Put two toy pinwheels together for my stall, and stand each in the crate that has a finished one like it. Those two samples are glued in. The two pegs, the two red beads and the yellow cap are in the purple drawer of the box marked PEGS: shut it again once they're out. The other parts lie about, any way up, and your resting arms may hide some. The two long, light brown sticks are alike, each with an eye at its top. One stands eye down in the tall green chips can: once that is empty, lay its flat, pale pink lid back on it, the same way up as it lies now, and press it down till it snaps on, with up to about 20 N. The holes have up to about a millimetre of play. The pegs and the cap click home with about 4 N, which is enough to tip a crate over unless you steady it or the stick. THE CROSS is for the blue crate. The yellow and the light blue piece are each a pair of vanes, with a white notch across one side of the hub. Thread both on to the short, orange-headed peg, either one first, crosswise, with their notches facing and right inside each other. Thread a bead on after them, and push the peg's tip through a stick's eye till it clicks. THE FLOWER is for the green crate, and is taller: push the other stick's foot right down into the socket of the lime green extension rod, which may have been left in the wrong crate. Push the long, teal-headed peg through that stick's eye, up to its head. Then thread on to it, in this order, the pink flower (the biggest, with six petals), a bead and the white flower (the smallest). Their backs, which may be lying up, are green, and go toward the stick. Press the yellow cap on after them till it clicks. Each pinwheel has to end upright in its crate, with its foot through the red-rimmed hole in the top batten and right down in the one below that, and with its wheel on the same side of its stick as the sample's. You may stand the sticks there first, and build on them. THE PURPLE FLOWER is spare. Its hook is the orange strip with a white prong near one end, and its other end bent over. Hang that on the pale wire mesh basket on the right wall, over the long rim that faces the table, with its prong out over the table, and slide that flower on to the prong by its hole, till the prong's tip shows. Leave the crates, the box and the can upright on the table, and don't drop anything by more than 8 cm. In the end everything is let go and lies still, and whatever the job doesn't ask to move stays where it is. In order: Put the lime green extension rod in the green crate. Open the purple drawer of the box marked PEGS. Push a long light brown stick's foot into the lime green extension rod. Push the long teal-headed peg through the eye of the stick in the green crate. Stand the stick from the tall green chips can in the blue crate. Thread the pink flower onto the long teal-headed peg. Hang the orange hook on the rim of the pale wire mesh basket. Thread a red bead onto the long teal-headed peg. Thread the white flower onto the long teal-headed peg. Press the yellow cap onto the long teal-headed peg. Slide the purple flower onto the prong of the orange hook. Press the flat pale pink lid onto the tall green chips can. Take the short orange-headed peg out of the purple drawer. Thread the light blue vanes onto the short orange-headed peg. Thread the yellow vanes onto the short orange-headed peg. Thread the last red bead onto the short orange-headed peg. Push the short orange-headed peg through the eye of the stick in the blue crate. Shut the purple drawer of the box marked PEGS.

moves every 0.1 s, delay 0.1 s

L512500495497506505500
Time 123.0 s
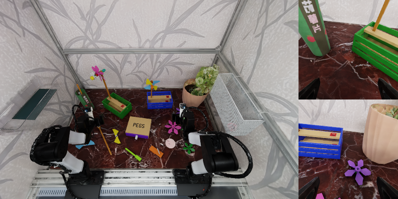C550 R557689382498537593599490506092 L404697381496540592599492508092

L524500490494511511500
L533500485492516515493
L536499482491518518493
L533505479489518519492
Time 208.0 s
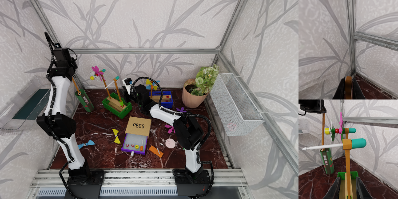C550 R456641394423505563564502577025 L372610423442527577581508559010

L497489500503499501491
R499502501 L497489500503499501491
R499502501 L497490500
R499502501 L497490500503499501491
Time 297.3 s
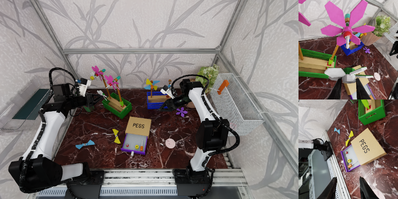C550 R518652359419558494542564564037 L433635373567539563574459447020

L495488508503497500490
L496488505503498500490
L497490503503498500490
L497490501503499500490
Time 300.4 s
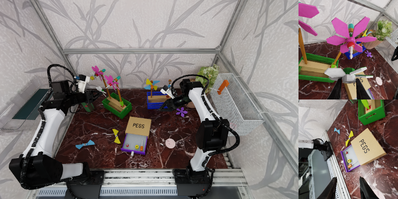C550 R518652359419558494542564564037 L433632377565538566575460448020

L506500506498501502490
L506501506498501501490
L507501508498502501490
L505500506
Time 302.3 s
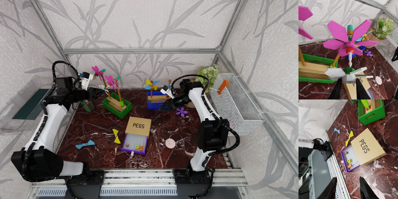C550 R518652359419558494542564564037 L435632379566540563575460447020

L503499502500501500490
L503499503
L502499504
L503500504
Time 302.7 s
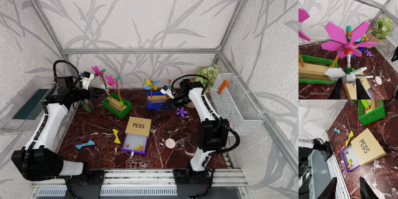C550 R518652359419558494542564564037 L436631380567540563575460446020

L503500504499501500490
L504499507
L505499508
L505500508
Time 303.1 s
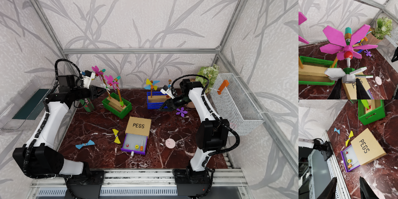C550 R518652359419558494542564564037 L437631382567541562574461446020

L505500508500499499490
L504499508
L504498509
L503498509
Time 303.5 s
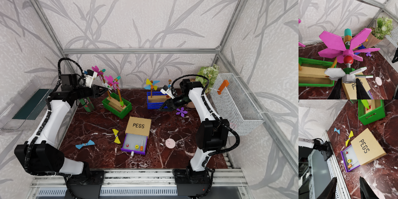C550 R518652359419558494542564564037 L439631383567541561574460445020

L502498508
L500499505
L499499504
L499499503
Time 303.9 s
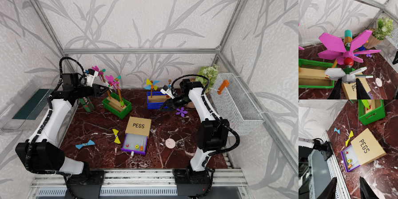C550 R518652359419558494542564564037 L440631385567541562574460446020

L499499503
L500499503
L500499502
hold
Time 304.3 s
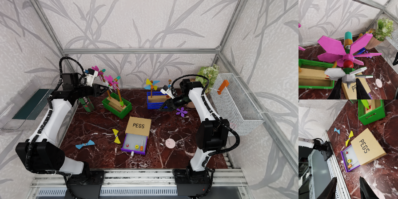C550 R518652359419558494542564564037 L440631385567540562574460446020

hold
hold
hold
hold
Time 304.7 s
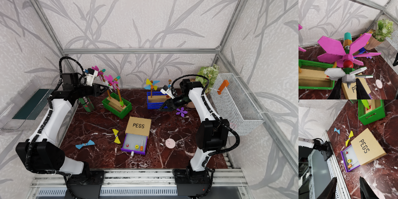C550 R518652359419558494542564564037 L440631385567540563574460446020

hold
L503500504
L507500509
L509500513
L509498515
L505499511500499500514
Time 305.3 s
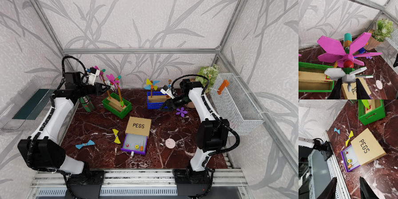C550 R518652359419558494542564564037 L443631388568540562573460445020

L501499506500498500514
L499499503500498500513
L499499502
hold
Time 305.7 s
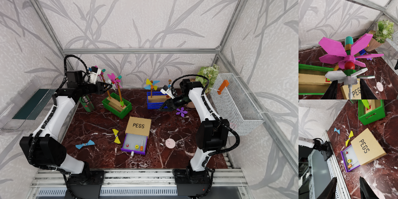C550 R518652359419558494542564564037 L443631390567540563574460446033

hold
L492500488
L484501476
L477502464
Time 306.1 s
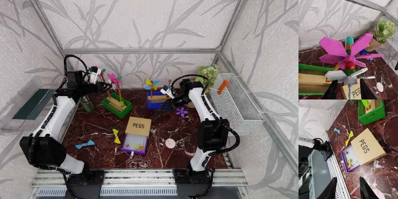C550 R518652359419558494542564564037 L443632389567540563574460447033

L473500456500501501500
L481498463
L499511465497504505500
L513526465494505509500
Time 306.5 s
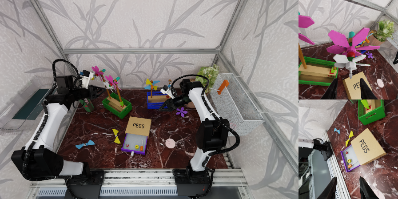C550 R518652359419558494542564564037 L435630380565539565576463447033

L518537462492504512500
L513529470493503510500
L512527474495501512500
L514529477495501514500
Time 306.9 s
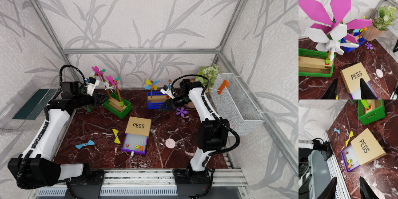C550 R518652359419558494542564564037 L441637372564548560577467445033

L518537475494501517500
L521539474493503518500
L517539476493502518500
L516540477492502518500
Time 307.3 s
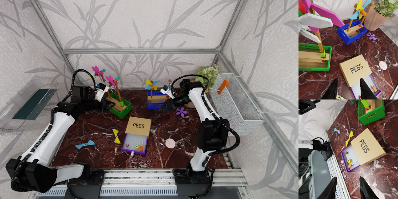C550 R518652359419558494542564564037 L451647365559560554578476442033

L507531482494501514500
L507531482493501513500
L510535481491502514500
L515541478489504515500
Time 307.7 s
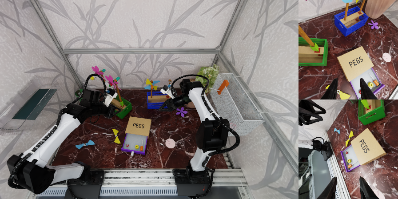C550 R518652359419558494542564564037 L457654360553568550578484440033

L510536482489503512500
L506537482489502513500
L508536479488503513500
L514540475487505514500
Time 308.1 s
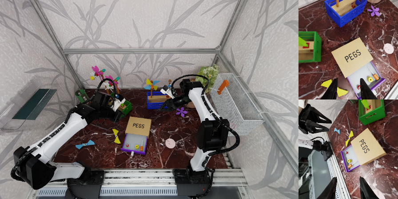C550 R518652359419558494542564564037 L463661356549576542576487436033

L517542471486506515505
L514541472486506516505
L511538472487505516500
L509536472488505516500
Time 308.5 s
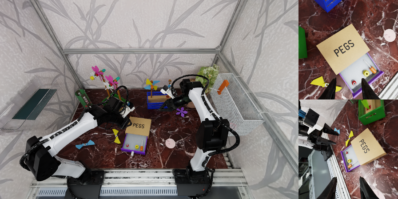C550 R518652359419558494542564564037 L472675347541587527570489429038

L509533471489505516500
L509530472490505515500
L507531471491505516500
L504533470491506517500
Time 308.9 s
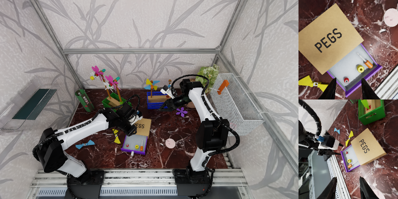C550 R518652359419558494542564564037 L479685339531594516565491424038

L502532471492505517500
L497523478494503514500
L494521483495502512500
L492518487496501510500
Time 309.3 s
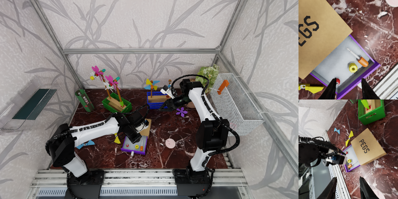C550 R518652359419558494542564564037 L483693331521597509560494420038

L491520487497501509500
L491520487497501509500
L490518488497501508500
L489517489497500508500
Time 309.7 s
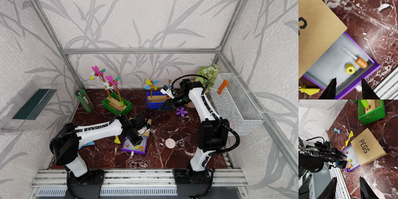C550 R518652359419558494542564564037 L484697329517598508558496419038

L488517490496500508500
L488516490496500508500
L488516490497500508500
L488516489497501508500
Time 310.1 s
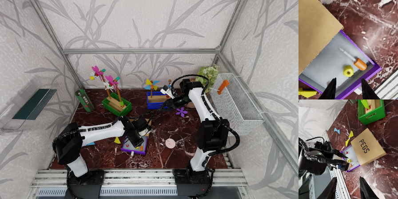C550 R518652359419558494542564564037 L484700328515599507558497419038

L487514490497500508500
L486511492497500507500
L485509494497499507500
L485508494497499507500
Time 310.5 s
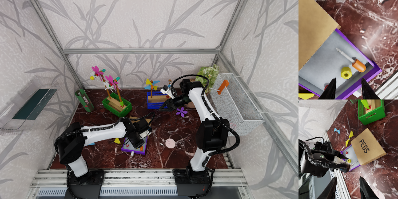C550 R518652359419558494542564564037 L485701327514599507557497418038

L485508494497499507500
L485508494497499506500
L486507494497499506500
L488505495497500505500
L494502497498500503500
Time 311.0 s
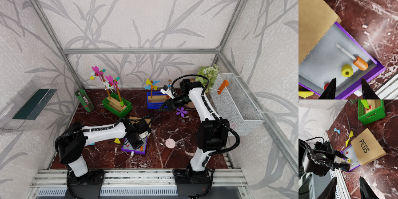C550 R518652359419558494542564564037 L482703326510599505557498418038

L497500498
hold
hold
hold
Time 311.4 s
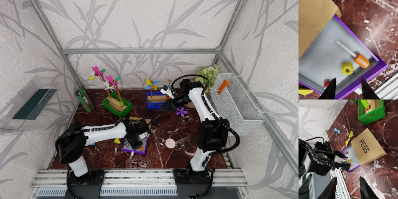C550 R518652359419558494542564564037 L481704325508600504557498418038

L502499501
L502499501
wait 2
L501506501499500502500
L500512502498500503500
L500515503498499504500
L502511503498499503500
L503507504
L504505505500499501500
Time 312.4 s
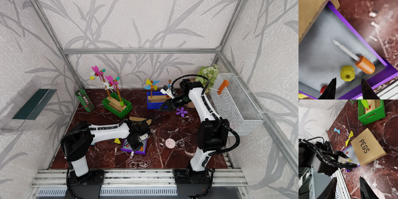C550 R518652359419558494542564564037 L480709325503600500558499418038

L504504505
L504506505501499501500
L503506504501499501500
L503506504
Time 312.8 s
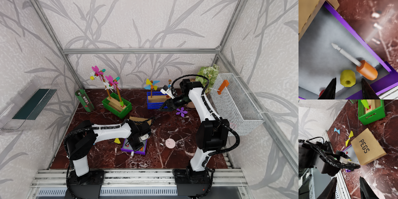C550 R518652359419558494542564564037 L481711325501600500558499418038

L503504503
L503502503
L502501502
L502501502
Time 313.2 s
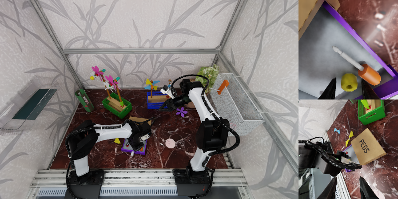C550 R518652359419558494542564564037 L481712326501600500558500418038

L503501502
L502501502
L502500502
L502499501
L502499501
L502499501
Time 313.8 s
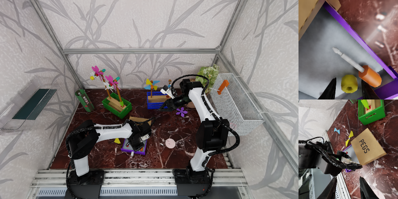C550 R518652359419558494542565564037 L481712326501600500558500419038

hold
hold
hold
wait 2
L500500500500500501462
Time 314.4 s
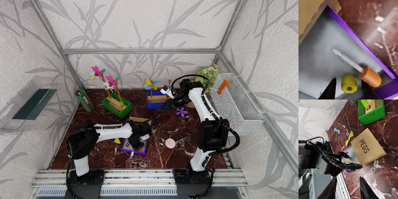C550 R518652359419558494542565564037 L481712326501600501558500419038

L500500500500500501462
L500500500500500501477
L498500500500500501477
L498500499499500501477
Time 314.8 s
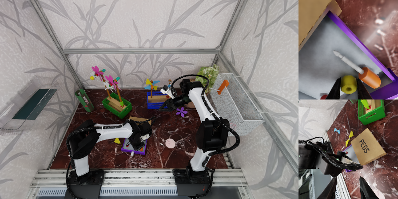C550 R518652359419558494542565564037 L482712326501600501559500419023

L498486499
L498471499
L496460506503503498490
L491454512506506496490
L486451517509508494490
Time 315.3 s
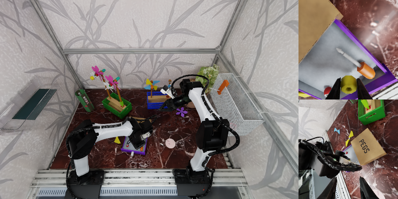C550 R518652359419558494542565564037 L482705327501600502557501418023

L482452524513510494490
L481456529515512494490
L482464526515512495490
R493513505502499495500 L481468525515513497490
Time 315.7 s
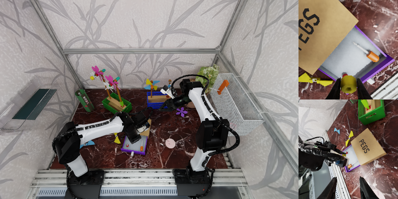C550 R518652359419558494542565564037 L477691335508599514551508414023

R486526510505498490500 L479471523516513498490
R481536514506498486500 L478473524517512498490
R479539520509500485493 L477472524518512498490
R479540526511503484493 L478470525519511498490
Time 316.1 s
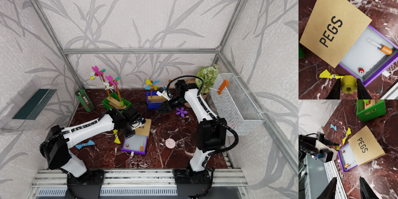C550 R512660360425566493545558568034 L470684342512596526543519412023

R479540529512505485500 L479470525520511499490
R475537532514507486500 L478471525520511500490
R473534534516508487500 L477471525521510500490
R472530535517509488500 L477471525521510501490
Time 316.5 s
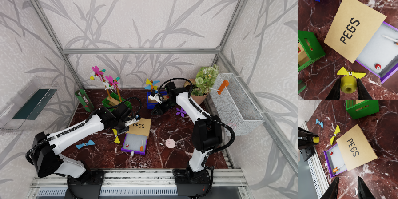C550 R505671364435576501553545572031 L463677348514590540535533413023

R469526535518511491492 L476469525522509500490
R466523536519513493492 L477468526523509500490
R467519534519513495500 L479469525522509500490
R463513534521514498500 L480468526524509499490
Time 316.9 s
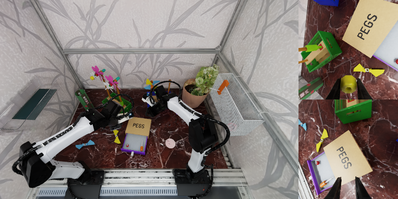C550 R494680369443581515560529574023 L454669354516582554529549418023

R461508533522516500500 L481466528525509498490
R465504530520515502500 L485469525523508497490
R461499528521516505493 L488465527525509496490
R459496526522518508493 L490463528526511495490
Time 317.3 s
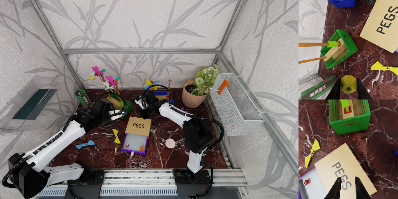C550 R483685373446578532567517572020 L446663361518571568525563427023

R465494523519516508500 L493467523523510495490
R462490518519517511500 L495463523526511494490
R461485517520518514500 L497459524528513493490
R470485517517516512500 L498464520524511494490
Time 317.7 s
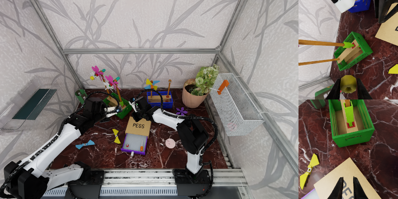C550 R472686374447569548574510567016 L441659368524559577524574437023

R465484510517516515493 L499459519526513494490
R464482508518518517493 L501456517529515493490
R472483508516516515500 L500462513525513494490
R468490508516514512500 L501461510526513496490
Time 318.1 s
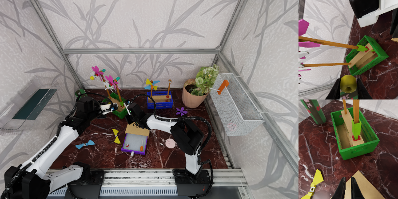C550 R460686372446558561579509561010 L437654373532544584524582448023

R468495513517515509500 L503458507527514497490
R469498515517515507500 L500460505526513497490
R472499526515516503500 L497459503527513499490
R476493538514518502500 L497457500529513501490
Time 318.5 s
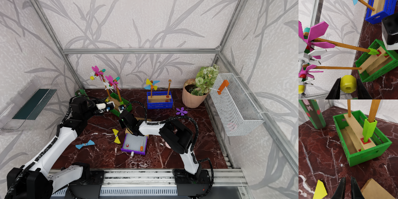C550 R451693372452553570583502556010 L435648377540530587522589459023

R482488543512518502500 L498460498527513502490
R487489541509515503500 L500463495526512503490
R492494535506511502500 L502465494524511503490
R493495532505509503500 L502470493521509504490
